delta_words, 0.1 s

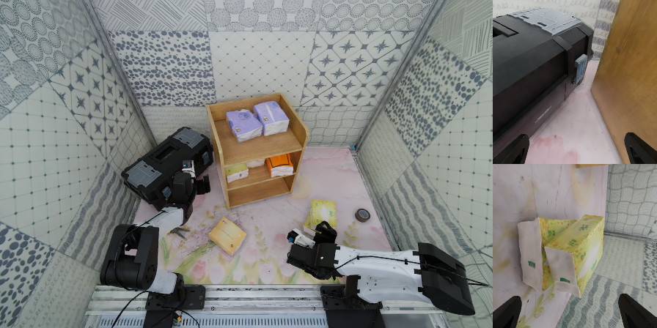R 281 792 312, 33 50 80, 19 -86 47, 90. L -217 747 545, 2 43 90, 100 -8 1, 91. Camera 900, 0 77 64, 100 0 0

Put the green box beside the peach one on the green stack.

R left 24 up 12 near 10 tipnear 2 ccw 1 tipleft 2 open 1 L right 0 tipaway 0
